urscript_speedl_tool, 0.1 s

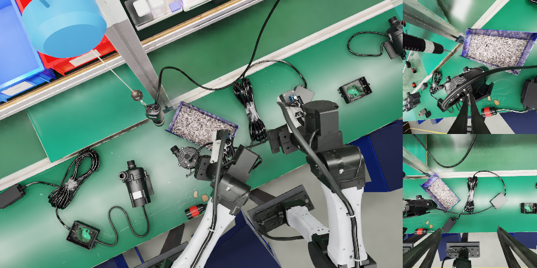R 221 774 97, -19 89 41, 91 1 41, 92. L 1 877 9, -41 83 37, 87 48 -11, 2. Camera 1087, 0 100 10, 100 0 0

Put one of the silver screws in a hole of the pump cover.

speedl(in_tool([0.000, 0.000, 0.000, 0.00, 0.00, 0.00]), a=5) # right
rq_move(0) # right
speedl(in_tool([-0.014, 0.002, 0.025, 0.00, 0.00, 0.00]), a=5) # left
rq_move(255) # left
